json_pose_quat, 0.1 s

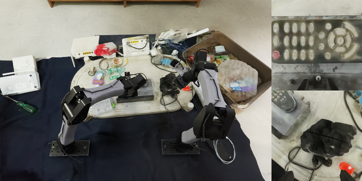R 337 -296 171, 33 33 -89, 71 -71 0, 67. L 321 -17 60, 40 4 -92, 9 -100 0, 27. Camera -115 -49 916, 46 -1 -89, -1 -100 1
{"right": {"position": [0.337, -0.296, 0.171], "rotation": [0.092, -0.897, -0.371, -0.220], "gripper": 0.067}, "left": {"position": [0.321, -0.017, 0.060], "rotation": [0.010, -0.978, -0.044, -0.203], "gripper": 0.027}}

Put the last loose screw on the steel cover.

{"right": {"rotation": [0.093, -0.897, -0.372, -0.221], "gripper": 0.068}, "left": {"position": [0.309, -0.018, 0.083], "rotation": [0.002, -0.979, -0.023, -0.204]}}
